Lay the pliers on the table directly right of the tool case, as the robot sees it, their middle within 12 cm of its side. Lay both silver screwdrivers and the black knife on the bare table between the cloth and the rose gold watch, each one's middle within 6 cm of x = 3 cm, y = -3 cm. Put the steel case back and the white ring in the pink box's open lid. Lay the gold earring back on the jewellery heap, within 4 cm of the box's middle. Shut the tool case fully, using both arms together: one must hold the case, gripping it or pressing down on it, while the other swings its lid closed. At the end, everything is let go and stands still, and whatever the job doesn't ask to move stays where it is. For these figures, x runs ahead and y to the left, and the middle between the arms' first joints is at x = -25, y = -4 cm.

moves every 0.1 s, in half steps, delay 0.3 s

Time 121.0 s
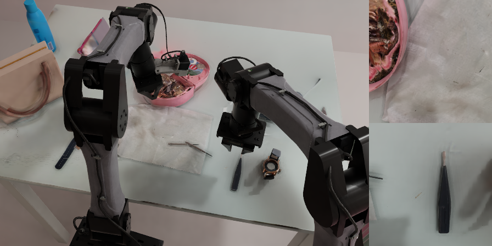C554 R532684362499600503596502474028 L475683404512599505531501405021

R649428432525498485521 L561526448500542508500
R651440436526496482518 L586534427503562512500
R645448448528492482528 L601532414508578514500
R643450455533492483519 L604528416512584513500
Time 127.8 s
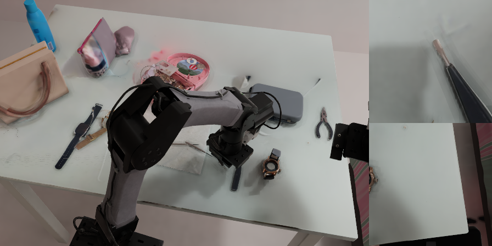C554 R588656341511593535596499473092 L525709363500600501572501431014

L498510501500500500495
L496506499
L494506500
L494506500
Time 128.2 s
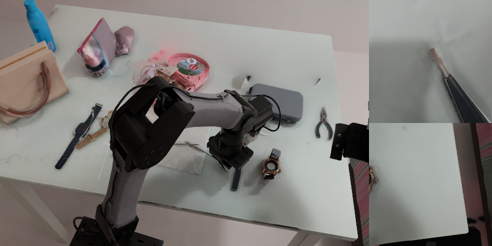C554 R588656341511593535596499473092 L525711363501600501572500431010

L492506500
L489506505
L486506510
L483506513
L478506518
L475506523
L471506529
L469506531504502505500
L468506534504502507500
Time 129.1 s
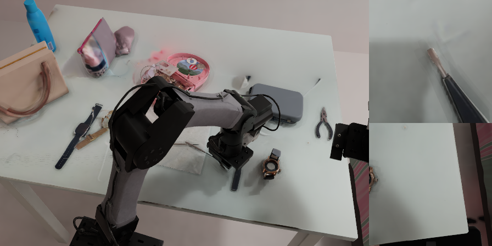C554 R588656341511593535596499473092 L525711363502600500572499431008

L466506534504502507500
L466506534504502507500
L472506528506502507500
L477506523506502507500
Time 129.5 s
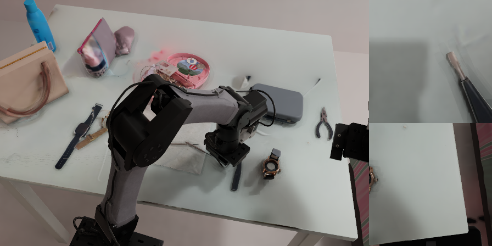C554 R588656341511593535596499473092 L524711365503600499572497431008

L480490518506502507500
L480474518505502509500
L480452518506502507500
L482432517506502507500
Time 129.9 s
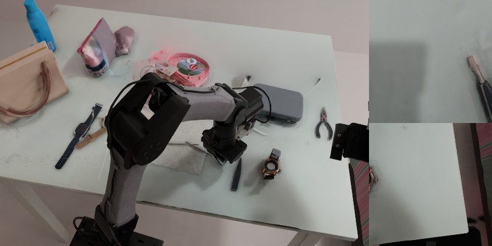C554 R588656341511593535596499473092 L522711367504600499572497431008

L487420514503502503500
L491412511
L489426507
L486440504
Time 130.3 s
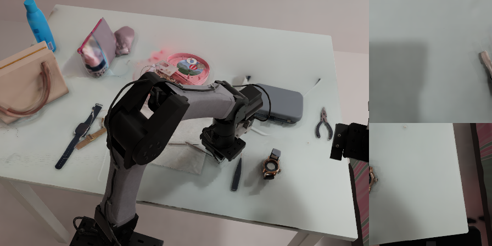C554 R588656341511593535596499473092 L521709369501600500573499431008

L488452501
L489456505
L491456506506502498500
L494456508506502498500
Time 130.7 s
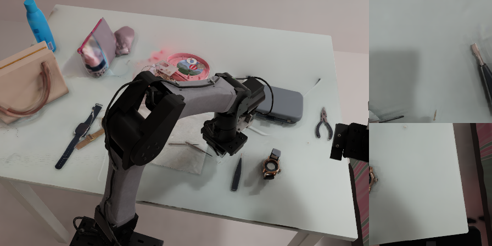C554 R588656341511593535596499473092 L521704369500600499573499431008

L496460507506502498500
L498474507
L496492501
L496502499
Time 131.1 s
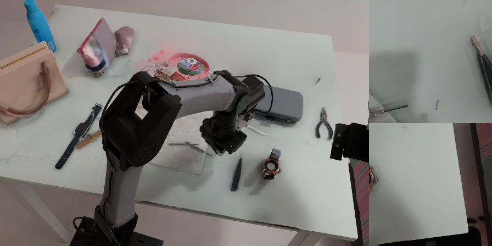C554 R588656341511593535596499473092 L520701369500600500572500431008

L498504499
L500504500
L502504501
L502504501
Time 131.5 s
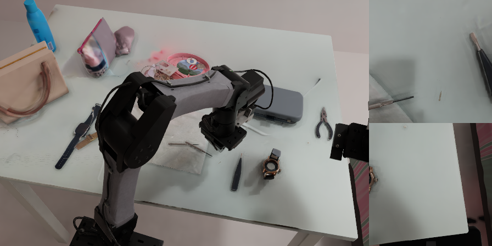C554 R588656341511593535596499473092 L520698370500600501572501431008

L502504501
L502504501
L502504501
L502504501
hold
L499504502500510500500
L495502504500520500500
L488500508500542500500
L484500509500560500500
L478498510500578500500
L475496509501590502500
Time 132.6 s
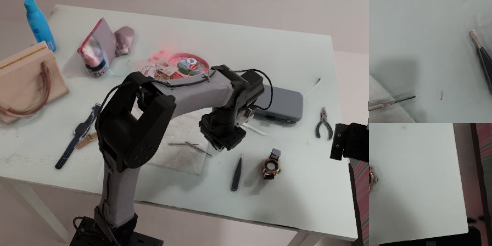C554 R588656341511593535596499473092 L519698370500600501568501427008

L473494507499598502508
L472494505499602502508
L470492504499604502510
L468490503499604502506
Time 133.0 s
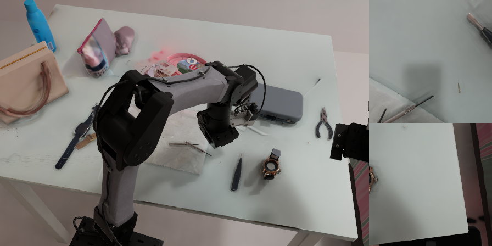C554 R588656341511593535596499473092 L516698374500600502540502408009

L469490500499598502500
L468488498499594502500
L474488495497576503500
L476490490497560503500
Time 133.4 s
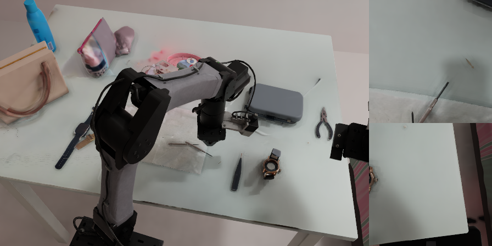C554 R588656341511593535596499473092 L513698377500600502493502400020

L484492486496540501500
L488492485496524501500
L489492484496512501500
L491492484496506501500
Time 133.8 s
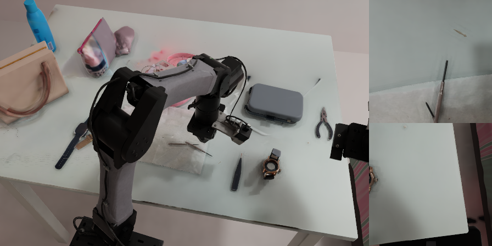C554 R588656341511593535596499473092 L510697380500600503459502409020

L489492484
L489492484
L491494484
L492500488
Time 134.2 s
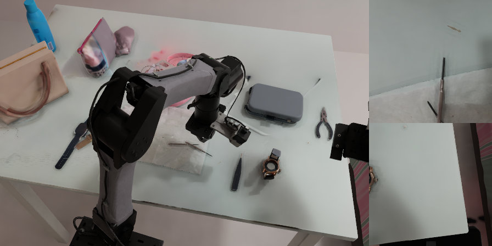C554 R588656341511593535596499473092 L510697380500600503453502412020

L495504489
L498506492
L498506494
L501504498
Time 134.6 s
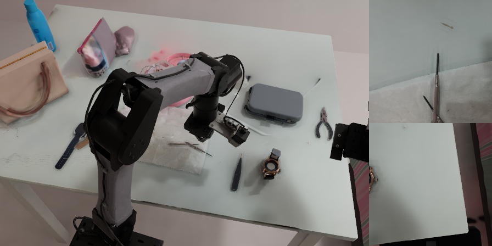C554 R588656341511593535596499473092 L509696379500600502452502412020

L501504498
L504500501
L504500501
L504500501
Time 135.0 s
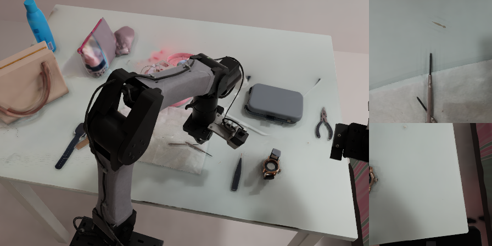C554 R588656341511593535596499473092 L508696378499600501452500412020

hold
L504500501
L504500501
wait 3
L503516503
L504532505500502500500
L504548507
L505562511502504499500
L508566512
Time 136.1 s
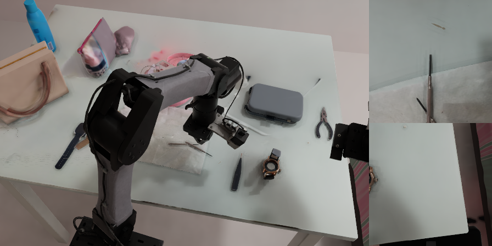C554 R588656341511593535596499473092 L508696377499600501452500412020

L508562512
L508554514
L508552514
L505540511
